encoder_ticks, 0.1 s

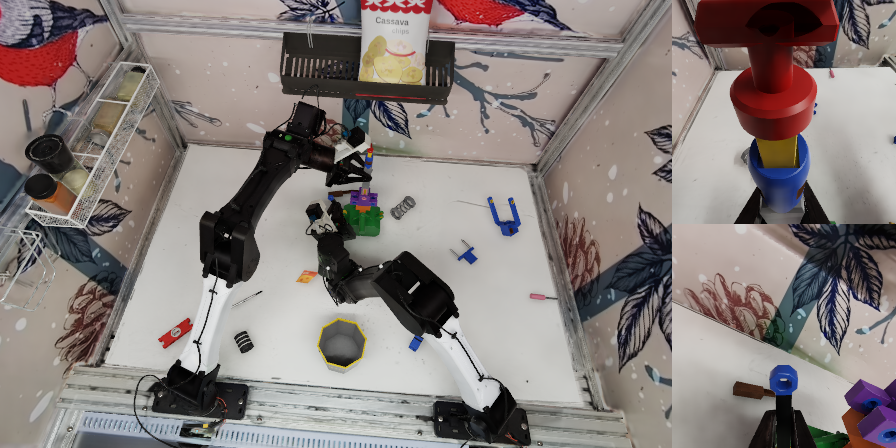R joints 49 142 80 62 48 -28, 477 47 96, 100 0 -2, 1 -88 47, 8. L joints -19 142 143 -52 62 48, 488 -23 231, -1 -92 -39, -100 1 -1, 18. Camera -92 14 935, 53 3 -85, 8 -100 1
2611,3666,2956,2758,2597,1733,8,1834,3663,3680,1459,2751,2591,18

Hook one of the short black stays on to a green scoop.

2599,3637,2923,2754,2576,1891,0,1834,3663,3680,1459,2751,2591,5
